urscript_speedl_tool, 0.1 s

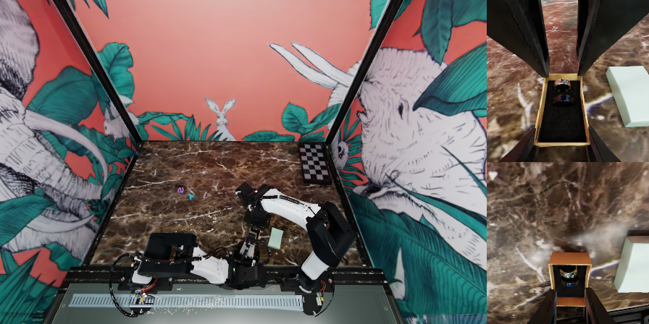R 62 816 320, 0 100 -4, 95 -1 -31, 26. L 43 855 269, 30 43 85, 94 1 -34, 46. Camera 874, 1 77 64, 100 -1 0

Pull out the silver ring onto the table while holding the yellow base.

speedl(in_tool([-0.001, -0.006, 0.029, -0.02, 0.00, 0.00]), a=5) # right
rq_move(186) # right
speedl(in_tool([0.000, 0.000, 0.000, 0.00, 0.00, 0.00]), a=5) # left
rq_move(145) # left
